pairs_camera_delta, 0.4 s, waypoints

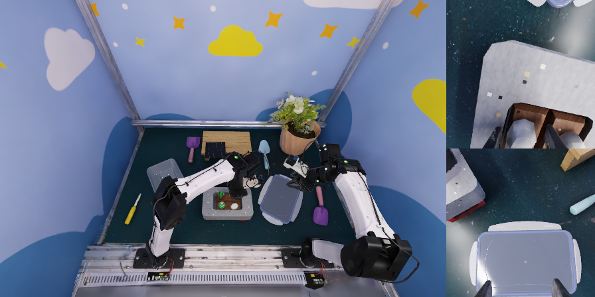R 289 133 771, -50 28 82, 52 -66 54, 47. L 60 201 805, 7 61 79, 25 75 -61, 34. Camera 880, 2 -63 -78

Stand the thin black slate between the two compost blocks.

R: position x=+0 y=+0 z=+0 rotation rx=-0.2 ry=+0.1 rz=+0.1 grip=+1 | L: position x=+0 y=-21 z=-19 rotation rx=+0.0 ry=-0.4 rz=-0.7 grip=-1
